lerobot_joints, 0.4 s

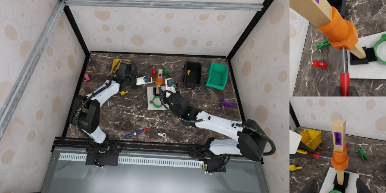R joints 56 75 41 14 33 12, 299 -33 228, 90 35 -28, 35 -94 -4, 52. L joints -21 92 62 -15 32 65, 372 77 171, 39 -70 -60, -87 -7 -48, 13. Camera -156 48 978, 46 3 -89, 5 -100 0
{"right_j1.pos": 56.2, "right_j2.pos": 74.9, "right_j3.pos": 41.4, "right_j4.pos": 14.4, "right_j5.pos": 32.7, "right_j6.pos": 12.4, "right_grip.pos": 55, "left_j1.pos": -21.0, "left_j2.pos": 92.3, "left_j3.pos": 62.2, "left_j4.pos": -15.0, "left_j5.pos": 31.8, "left_j6.pos": 65.2, "left_grip.pos": 13}

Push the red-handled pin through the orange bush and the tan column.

{"right_j1.pos": 56.2, "right_j2.pos": 74.9, "right_j3.pos": 41.4, "right_j4.pos": 14.4, "right_j5.pos": 32.7, "right_j6.pos": 12.4, "right_grip.pos": 55, "left_j1.pos": -21.6, "left_j2.pos": 92.7, "left_j3.pos": 62.1, "left_j4.pos": -13.8, "left_j5.pos": 31.4, "left_j6.pos": 64.5, "left_grip.pos": 7}
